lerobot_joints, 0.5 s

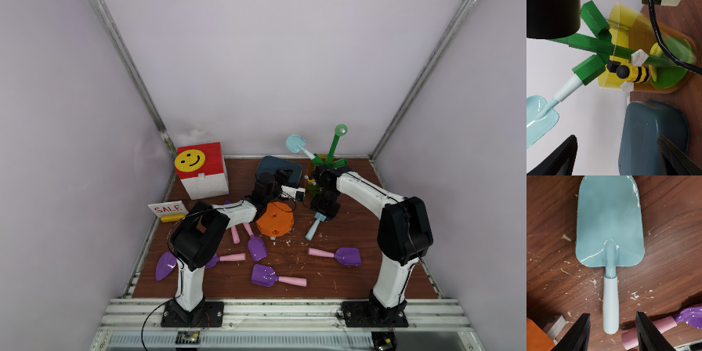R joints 19 113 89 -69 -3 53, 332 -176 72, -10 3 -99, -56 -83 3, 40. L joints -35 115 69 34 10 78, 459 -52 164, 68 -70 -22, -34 -4 -94, 79. Camera -49 63 800, 64 1 -77, 0 -100 -1
{"right_j1.pos": 19.4, "right_j2.pos": 112.8, "right_j3.pos": 89.0, "right_j4.pos": -69.3, "right_j5.pos": -3.2, "right_j6.pos": 53.4, "right_grip.pos": 43, "left_j1.pos": -34.6, "left_j2.pos": 115.4, "left_j3.pos": 69.2, "left_j4.pos": 33.7, "left_j5.pos": 10.4, "left_j6.pos": 77.8, "left_grip.pos": 85}

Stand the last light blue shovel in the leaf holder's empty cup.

{"right_j1.pos": 19.8, "right_j2.pos": 113.9, "right_j3.pos": 80.9, "right_j4.pos": -59.3, "right_j5.pos": -3.3, "right_j6.pos": 54.3, "right_grip.pos": 43, "left_j1.pos": -34.6, "left_j2.pos": 115.4, "left_j3.pos": 69.2, "left_j4.pos": 33.7, "left_j5.pos": 10.4, "left_j6.pos": 77.8, "left_grip.pos": 86}
